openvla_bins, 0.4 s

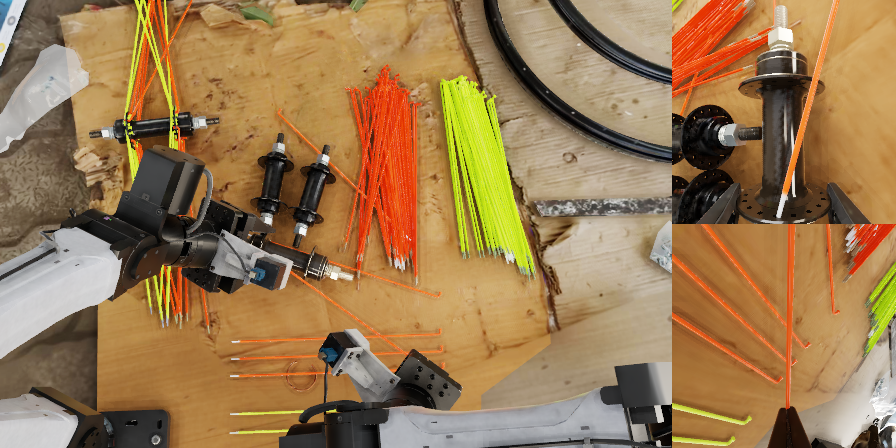R 109 180 728, 34 -18 92, 49 -81 -33, 2. L -100 34 800, 61 10 78, -31 94 12, 56. Camera 802, 0 -32 -95

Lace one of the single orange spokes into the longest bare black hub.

127 127 128 128 128 128 0 128 128 128 128 128 128 122
